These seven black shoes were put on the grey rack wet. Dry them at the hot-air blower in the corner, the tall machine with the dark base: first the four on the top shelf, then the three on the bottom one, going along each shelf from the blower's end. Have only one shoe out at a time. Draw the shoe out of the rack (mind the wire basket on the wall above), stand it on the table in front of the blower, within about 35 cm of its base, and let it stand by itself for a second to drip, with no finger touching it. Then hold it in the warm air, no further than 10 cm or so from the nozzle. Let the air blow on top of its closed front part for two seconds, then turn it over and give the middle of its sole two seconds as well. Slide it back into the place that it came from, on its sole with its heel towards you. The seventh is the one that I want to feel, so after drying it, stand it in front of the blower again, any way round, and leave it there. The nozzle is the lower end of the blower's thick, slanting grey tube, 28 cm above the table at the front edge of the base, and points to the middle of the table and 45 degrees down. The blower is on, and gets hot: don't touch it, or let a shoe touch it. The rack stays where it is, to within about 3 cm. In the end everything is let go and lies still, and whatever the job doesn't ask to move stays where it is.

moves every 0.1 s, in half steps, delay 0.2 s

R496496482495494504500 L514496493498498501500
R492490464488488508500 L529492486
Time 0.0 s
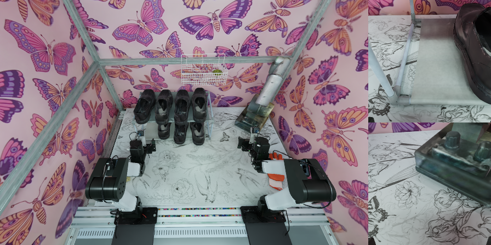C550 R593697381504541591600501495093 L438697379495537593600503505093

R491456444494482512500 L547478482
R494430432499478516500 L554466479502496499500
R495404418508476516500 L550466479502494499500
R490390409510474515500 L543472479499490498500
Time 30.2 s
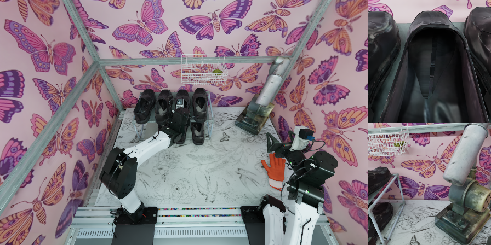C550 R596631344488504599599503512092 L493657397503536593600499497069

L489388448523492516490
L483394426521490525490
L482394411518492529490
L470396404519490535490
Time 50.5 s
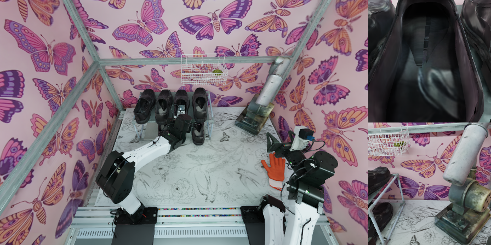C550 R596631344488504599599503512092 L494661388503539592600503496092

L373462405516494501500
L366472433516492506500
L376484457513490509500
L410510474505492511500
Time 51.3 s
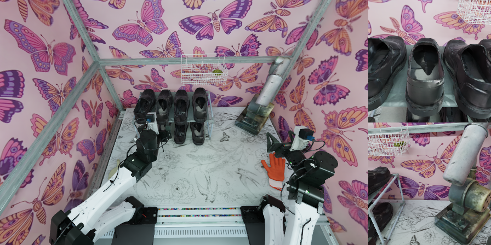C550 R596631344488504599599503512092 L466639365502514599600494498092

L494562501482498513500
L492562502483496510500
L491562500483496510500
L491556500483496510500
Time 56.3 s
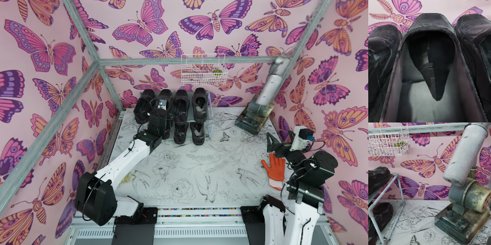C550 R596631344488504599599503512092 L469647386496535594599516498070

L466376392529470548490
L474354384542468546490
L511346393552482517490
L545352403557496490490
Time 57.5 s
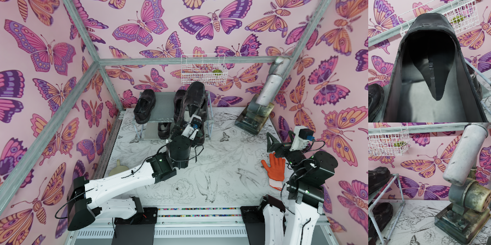C550 R596631344488504599599503512092 L506627355520503598591535481070

L635512485501554460490
L634520489496552460490
L633530495489548459490
L630532498486544456490
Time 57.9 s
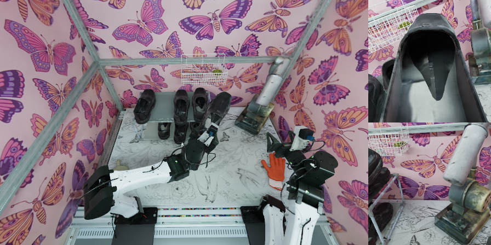C550 R596631344488504599599503512092 L528640354545507589584530456070

L624532505483540455490
L621522511483536450490
L609508515487528449490
L597500523489522448490
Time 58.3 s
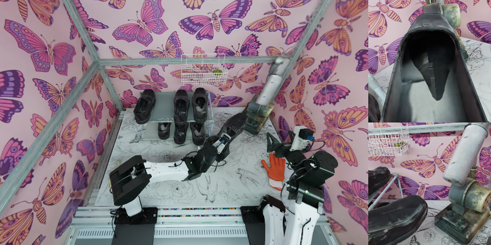C550 R596631344488504599599503512092 L548666353562522575573520434070

L576490526494514450490
L565484529499510452490
L550472527505506454490
L542466524510504455490
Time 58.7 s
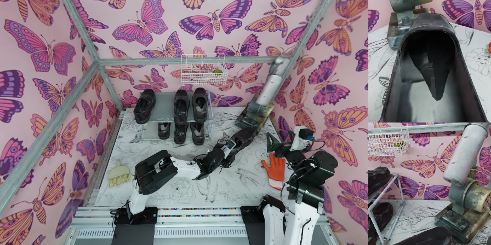C550 R596631344488504599599503512092 L561687354570530564566506425070

L531450523513500458490
L526438523515498462490
L522430523514496465490
L519430522514496469490
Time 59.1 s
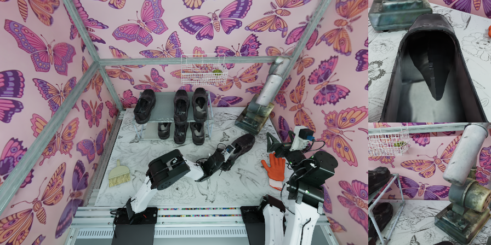C550 R596631344488504599599503512092 L564701355572533561564501423070

L512456516508498479490
L506484513502498490490
L502492508502498495490
L500506504500498500490
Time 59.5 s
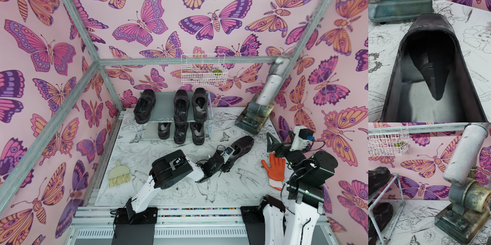C550 R596631344488504599599503512092 L564705355572533561564501423070

L500504504
L500504504
L498502505
L500502504
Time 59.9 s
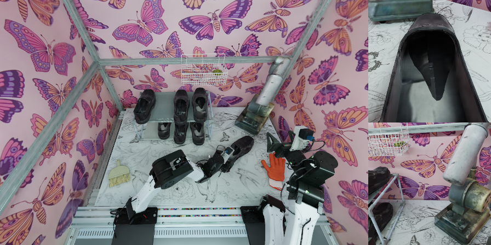C550 R596631344488504599599503512092 L564706355572533561564500423070

L500504504500498500524
L500502504500498500524
L498502505500498500522
L498500505
L498502505
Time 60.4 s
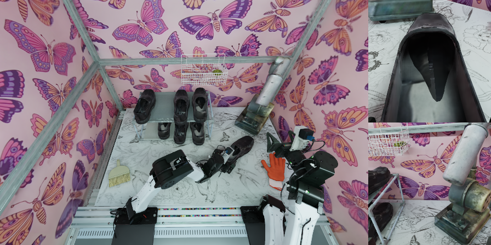C550 R596631344488504599599503512092 L564706355572533561564500423092

L497502504
L497504504
L497504504
L497504504
L497502504
hold
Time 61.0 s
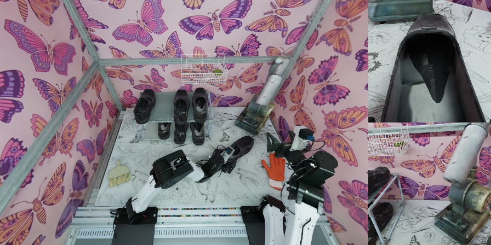C550 R596631344488504599599503512092 L564706355572533561564500424092

hold
hold
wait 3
L500502496500500500460
L500502491500500500460
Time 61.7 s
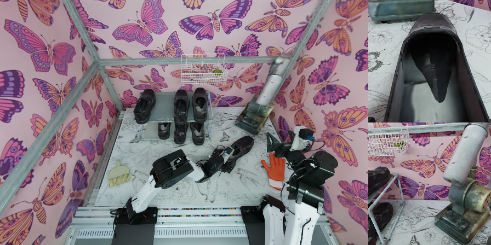C550 R596631344488504599599503512092 L564706355572533561565500424092

L501502493500500500460
L499502494500500500460
L504442500506498490460
L512382507513496481460
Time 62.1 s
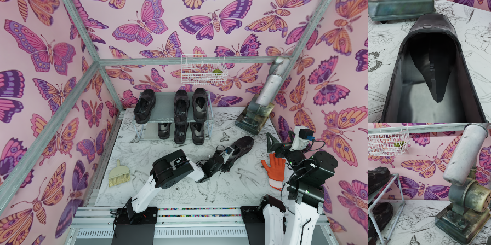C550 R596631344488504599599503512092 L564706355572533561565499424069

L507358506508494489490
L501338506503492496490
L505310515499488503490
L516292524499486503490
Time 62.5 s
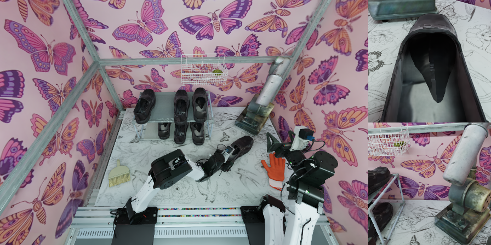C550 R596631344488504599599503512092 L563704356570537561566501425070

L524294528500486500490
L522312527500486500490
L510356522496486506490
L501392517493486512490
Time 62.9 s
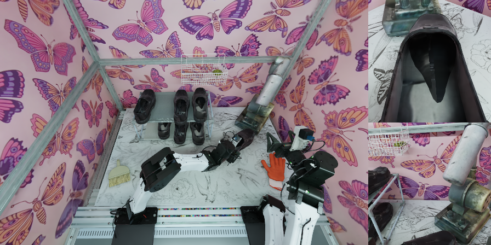C550 R596631344488504599599503512092 L566684360562546563569505428070

L512392521498488501490
L526386527503490492490
L523410520505494487490
L514426511507494486490
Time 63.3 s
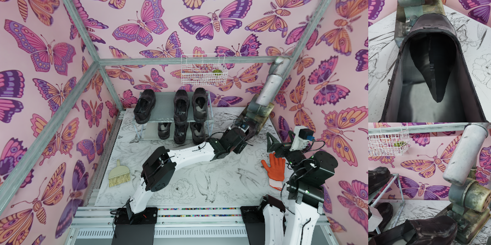C550 R596631344488504599599503512092 L569670364556553564572507431070

L504440505508496485490
L506440504508496485490
L510432506510496480490
L512428507512496479490
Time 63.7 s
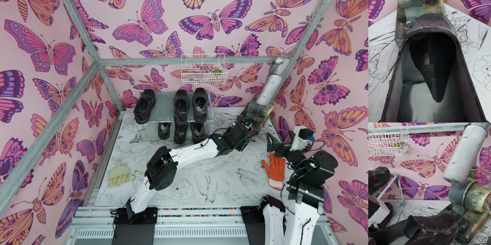C550 R596631344488504599599503512092 L570668364554556563572508431070

L512428507512496479490
L512432507512496479490
L510440506511498481490
L506454504507500486490
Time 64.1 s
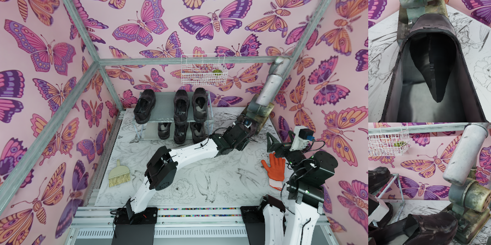C550 R596631344488504599599503512092 L571666365554554565574507433070

L503466501505500491490
L499474498502500495490
L498478496
L496484497
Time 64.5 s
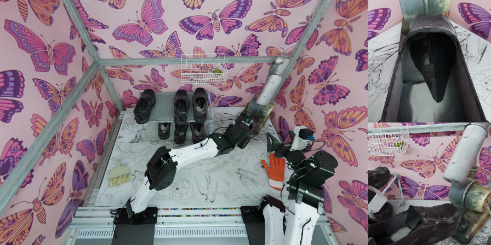C550 R596631344488504599599503512092 L572663366556549567575505434070

L496486497
L497492499
hold
L499506498
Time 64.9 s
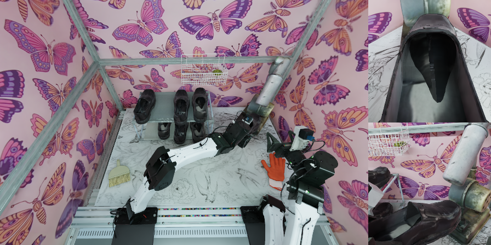C550 R596631344488504599599503512092 L572660366557547567575505434070

L499510498
L499510498
L497510499
L497510499
L497510499
L499510498
L499508498
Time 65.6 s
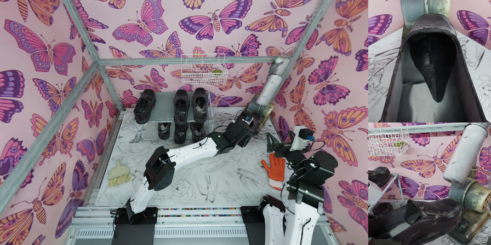C550 R596631344488504599599503512092 L572659366557547568575504434070

L499508498
L500506500
L500506500
L500506500
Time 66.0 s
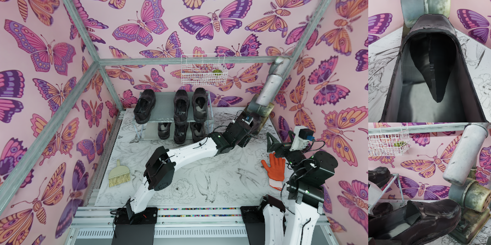C550 R596631344488504599599503512092 L572659366557547567575505434070

L500506500
L500504500
L500506500
L500506500
L500506500
L500504500
L500504500
L500504500
L508494507495484471490
L514482515490468441490
L515492517481452414490
L517492516477444396490
L520498515474442380490
L520508515472442372490
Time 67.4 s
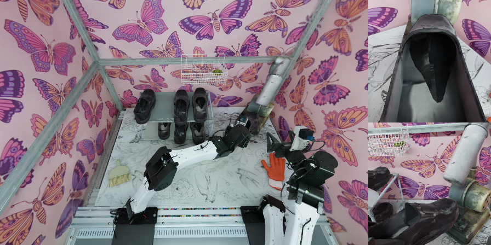C550 R596631344488504599599503512092 L572663367555541572583484446069

L523520520472446367490
L524540522470450368490
L523550520471458370490
L523550516472464372490
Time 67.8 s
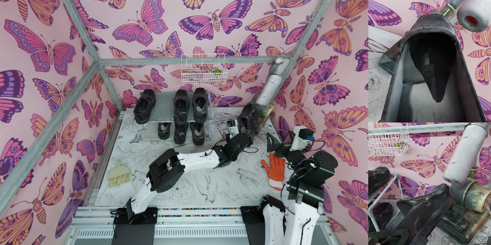C550 R596631344488504599599503512092 L575663368551520584569432474069

L526534512476472370490
L528516509479476366490
L531494505483482362490
L530484503485486361490
